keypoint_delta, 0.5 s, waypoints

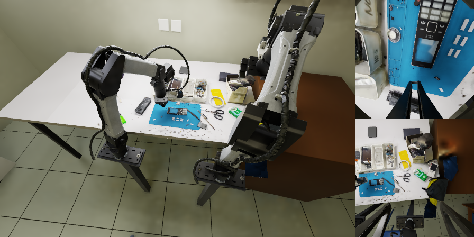R 283 343 452, 10 88 46, 98 1 -22, 93. L -83 608 572, 6 99 10, 5 9 -99, 14. Camera 654, 0 79 61, 100 0 0

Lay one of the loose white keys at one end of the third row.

L546488441529495513485503480
